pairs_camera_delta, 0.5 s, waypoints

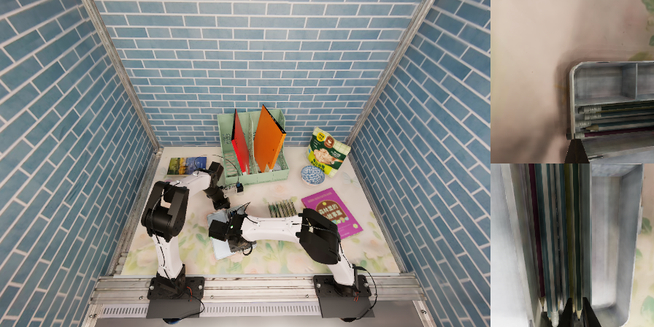R -7 323 836, 9 44 90, 94 -32 6, 9. L -81 199 931, 39 63 67, 31 60 -74, 0. Camera 885, 1 -64 -77

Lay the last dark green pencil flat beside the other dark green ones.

R: position x=+2 y=+9 z=+10 rotation rx=-0.5 ry=+1.3 rz=-1.0 grip=-2 | L: position x=-5 y=+8 z=+6 rotation rx=-1.0 ry=-1.6 rz=+1.2
